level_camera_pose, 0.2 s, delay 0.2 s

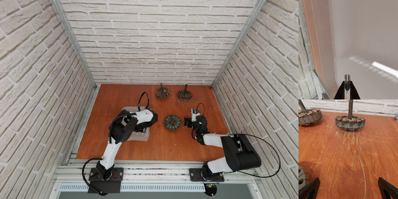R 333 811 487, 2 46 89, 100 -8 2, 92. L -127 849 405, -72 69 9, 69 72 3, 8. Camera 886, 1 78 63, 100 -2 0
R583703372502546589600492502092 L468712351428569509569572503008

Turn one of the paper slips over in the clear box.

L468714351428569509569572503003
